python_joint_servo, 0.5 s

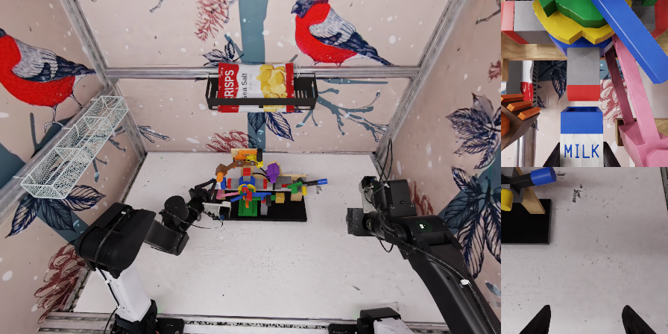R joints 8 54 59 -58 5 6, 249 -287 214, 60 0 -80, 0 -100 0, 59. L joints -14 103 29 75 14 90, 417 151 153, 88 -48 0, 0 0 -100, 31. Camera -120 -6 802, 70 4 -72, 3 -100 -2
right.servo_j([0.134, 0.940, 1.036, -1.017, 0.092, 0.099])
right.gripper.move(0.059)
left.servo_j([-0.253, 1.800, 0.508, 1.306, 0.245, 1.574])
left.gripper.move(0.031)

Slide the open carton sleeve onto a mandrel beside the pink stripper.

right.gripper.move(0.060)
left.servo_j([-0.263, 1.805, 0.514, 1.299, 0.244, 1.571])
left.gripper.move(0.028)
